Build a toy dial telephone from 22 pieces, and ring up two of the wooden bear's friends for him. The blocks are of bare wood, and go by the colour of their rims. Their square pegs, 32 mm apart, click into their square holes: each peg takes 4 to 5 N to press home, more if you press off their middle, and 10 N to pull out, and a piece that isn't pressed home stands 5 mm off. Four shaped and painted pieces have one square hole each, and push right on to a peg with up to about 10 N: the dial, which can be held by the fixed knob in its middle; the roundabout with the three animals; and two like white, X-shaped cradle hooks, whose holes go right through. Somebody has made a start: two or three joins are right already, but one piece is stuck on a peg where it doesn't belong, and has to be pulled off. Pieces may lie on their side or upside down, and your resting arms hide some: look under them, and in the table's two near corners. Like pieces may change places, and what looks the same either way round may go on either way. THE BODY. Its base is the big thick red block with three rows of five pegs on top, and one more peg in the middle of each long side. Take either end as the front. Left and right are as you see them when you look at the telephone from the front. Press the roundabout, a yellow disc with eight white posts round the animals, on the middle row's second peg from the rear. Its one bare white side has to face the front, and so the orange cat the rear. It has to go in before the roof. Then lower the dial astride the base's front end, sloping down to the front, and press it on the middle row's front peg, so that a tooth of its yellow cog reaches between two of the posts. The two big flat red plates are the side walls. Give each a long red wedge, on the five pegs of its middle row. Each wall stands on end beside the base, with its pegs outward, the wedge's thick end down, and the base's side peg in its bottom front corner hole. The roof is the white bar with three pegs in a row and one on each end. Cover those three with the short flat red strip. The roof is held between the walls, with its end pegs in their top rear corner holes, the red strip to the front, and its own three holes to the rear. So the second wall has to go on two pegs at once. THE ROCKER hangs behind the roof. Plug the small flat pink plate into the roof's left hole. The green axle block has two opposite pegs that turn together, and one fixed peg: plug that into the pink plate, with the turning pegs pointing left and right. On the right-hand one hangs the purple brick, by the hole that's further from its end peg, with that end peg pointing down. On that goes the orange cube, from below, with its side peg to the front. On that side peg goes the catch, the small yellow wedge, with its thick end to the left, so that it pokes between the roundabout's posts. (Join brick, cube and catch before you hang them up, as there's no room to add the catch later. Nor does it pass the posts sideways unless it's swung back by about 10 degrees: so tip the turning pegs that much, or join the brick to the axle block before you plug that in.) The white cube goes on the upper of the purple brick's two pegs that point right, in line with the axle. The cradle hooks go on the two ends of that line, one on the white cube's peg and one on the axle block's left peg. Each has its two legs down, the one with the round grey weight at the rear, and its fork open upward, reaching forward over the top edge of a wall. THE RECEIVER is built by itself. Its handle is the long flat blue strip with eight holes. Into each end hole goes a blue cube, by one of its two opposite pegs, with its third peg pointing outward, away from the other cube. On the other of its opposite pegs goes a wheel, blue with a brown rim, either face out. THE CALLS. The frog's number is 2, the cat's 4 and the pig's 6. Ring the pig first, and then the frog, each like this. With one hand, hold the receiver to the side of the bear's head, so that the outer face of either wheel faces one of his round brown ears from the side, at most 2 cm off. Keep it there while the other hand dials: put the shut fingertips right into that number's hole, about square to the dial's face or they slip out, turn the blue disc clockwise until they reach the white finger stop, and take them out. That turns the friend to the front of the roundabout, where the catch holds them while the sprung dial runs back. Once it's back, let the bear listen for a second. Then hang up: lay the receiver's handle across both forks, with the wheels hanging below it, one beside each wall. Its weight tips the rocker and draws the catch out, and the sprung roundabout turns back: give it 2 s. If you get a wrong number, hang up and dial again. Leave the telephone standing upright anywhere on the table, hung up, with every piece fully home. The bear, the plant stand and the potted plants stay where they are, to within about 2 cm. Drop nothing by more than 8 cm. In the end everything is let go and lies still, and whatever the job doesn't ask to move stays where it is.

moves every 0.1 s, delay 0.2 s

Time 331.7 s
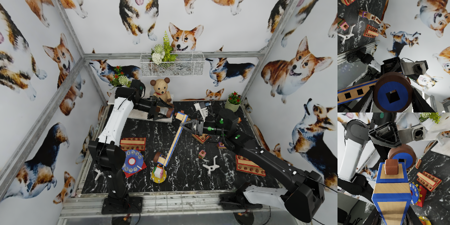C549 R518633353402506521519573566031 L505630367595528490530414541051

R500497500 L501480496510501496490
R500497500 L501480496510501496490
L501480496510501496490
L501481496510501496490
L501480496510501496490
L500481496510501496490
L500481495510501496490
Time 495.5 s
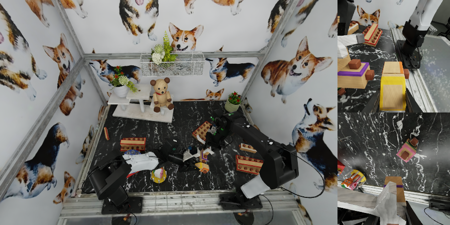C549 R556686347459590484590538480031 L542687320591536477486475404031

L499503501500503500490
L499503496
L499502497
L499503497
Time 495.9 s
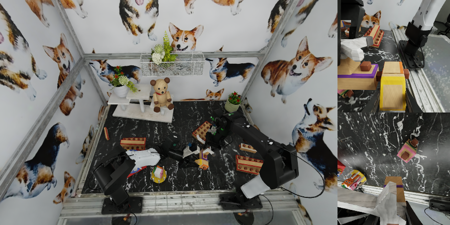C549 R555686348459590484590538479031 L542687324591535476483477404031

L499503497
L499503498
L499503498
L499503498
L499503498
L499503498
L499503498
L499503498
L499503498
L499503498
L499502498
L499502498
L499502499
L499502499
L499501499
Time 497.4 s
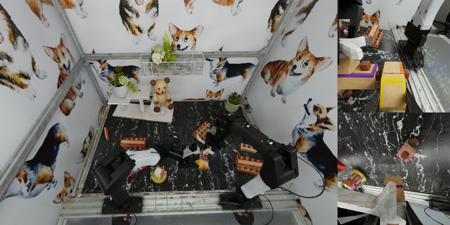C549 R556686347459590484590538479031 L542687324590535475483477404031

L500501499
hold
hold
hold
L499502499
L499503500
L499503499
L499503499
L499501500
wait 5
L499502503501499501490
L499504505502497502490
L499504506502497502490
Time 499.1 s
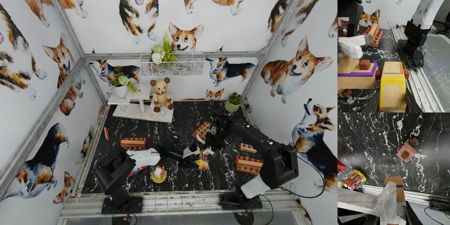C549 R556686347459590484590538479031 L542688324590535475482476404031

L500504508502495503490
L500505510502494503490
L500504509502495503490
L500503508502495502490
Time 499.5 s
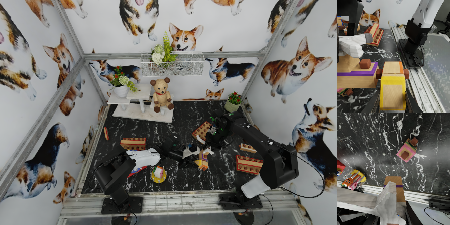C549 R556686347459590484590538479031 L542688324590536475483477404031

L500503508502495502490
L500503508502495502490
L500503508502495502490
L500503508502496502490
L500503508502496502490
L500503508502496502490
L500503508501495502490
L500503508501495502490
